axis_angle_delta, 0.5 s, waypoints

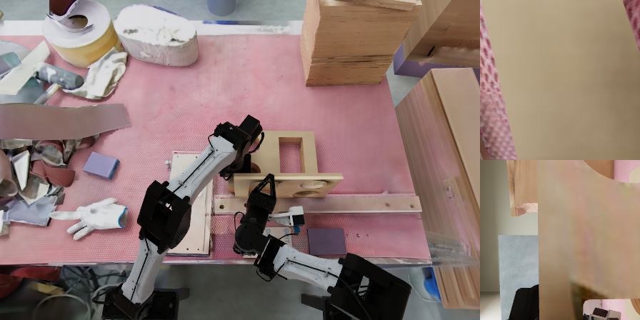R 321 -33 188, 95 -32 -1, -1 0 -100, 24. L 386 69 41, -2 2 -100, 0 -100 -2, 32. Camera 77 40 917, 38 1 -93, 4 -100 1

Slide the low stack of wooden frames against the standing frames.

right position: 0.0 -0.4 1.2; rotation: 0.81 -0.41 -0.41 5.4; gripper: 0.0
left position: -3.4 0.1 0.4; rotation: 0.14 0.98 -0.14 4.3; gripper: 0.0
